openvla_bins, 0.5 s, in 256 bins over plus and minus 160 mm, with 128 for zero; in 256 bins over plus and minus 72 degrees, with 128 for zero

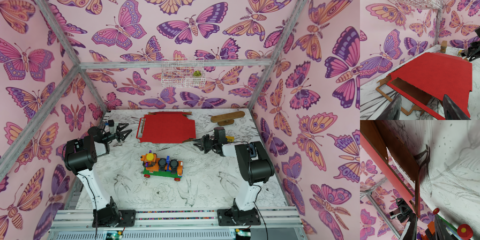R 95 140 960, -77 0 64, 15 97 18, 24. L -316 47 945, 85 -42 33, 53 64 -55, 55. Camera 906, -1 -63 -77

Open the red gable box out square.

121 128 134 128 128 129 65 128 128 128 128 128 128 155
